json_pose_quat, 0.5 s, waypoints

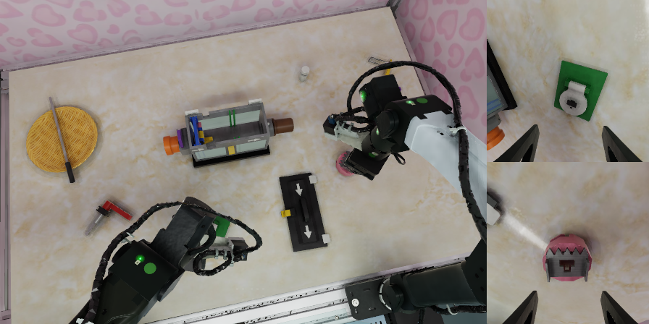R 301 -312 68, -1 -4 -100, 69 -72 2, 61. L 214 83 85, 25 -22 -94, -90 31 -31, 61. Camera 156 3 767, 27 -6 -96, -21 -98 0
{"right": {"position": [0.301, -0.312, 0.068], "rotation": [0.016, 0.928, 0.371, -0.013], "gripper": 0.061}, "left": {"position": [0.214, 0.083, 0.085], "rotation": [0.039, -0.564, 0.809, -0.162], "gripper": 0.061}}

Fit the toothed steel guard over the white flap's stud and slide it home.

{"right": {"position": [0.300, -0.311, 0.040], "rotation": [-0.003, 0.927, 0.375, -0.001]}, "left": {"position": [0.213, 0.083, 0.085]}}
